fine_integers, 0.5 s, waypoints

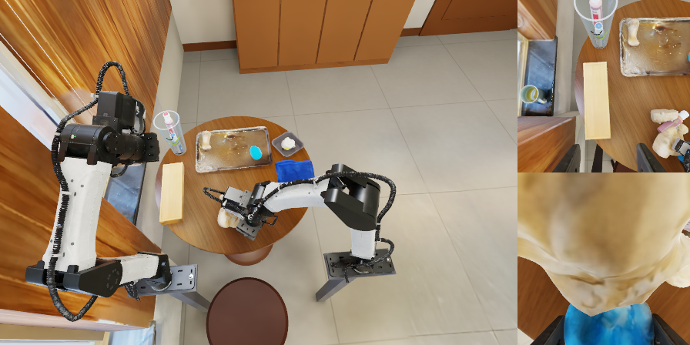R 147 24 25, 10 14 -98, 83 -56 0, 63. L 260 274 330, 55 1 -84, 1 -100 0, 43. Camera -193 2 900, 53 -2 -85, -7 -100 -3
14720,2410,2493,-26959,-14360,-2398,6349,25991,27420,33045,-30062,-188,-8941,4302

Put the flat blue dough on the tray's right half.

14752,2393,2484,-26956,-14337,-2378,5166,25986,27420,33050,-30058,-174,-8937,4408
